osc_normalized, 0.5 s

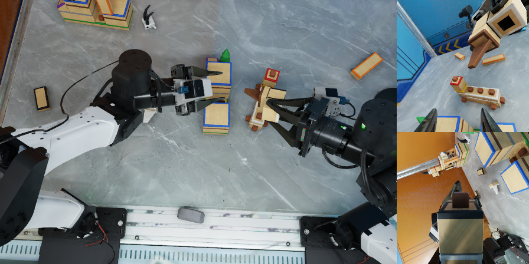R 211 -97 226, 49 82 -29, -41 -7 -91, 32. L 282 10 178, 26 -95 -18, -89 -15 -44, 49. Camera -30 42 792, 32 0 -95, 4 -100 1

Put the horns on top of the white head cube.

[0.339, -0.008, 0.011, -0.564, 0.037, -0.044, 1.00, 0.024, 0.063, -0.083, 0.116, 0.458, 0.300, -0.03]
